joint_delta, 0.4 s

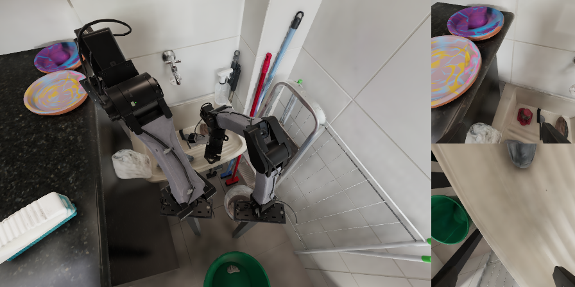R joints 36 103 70 -59 -10 -50, 231 61 267, -14 13 -98, 99 -6 -15, 88. L joints 42 73 130 -85 0 -1, 183 314 707, 65 59 -49, 67 -74 0, 69. Camera -182 39 1055, 51 1 -86, 6 -100 2

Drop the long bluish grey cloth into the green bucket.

R565627648484442487499 L500500500500500500501
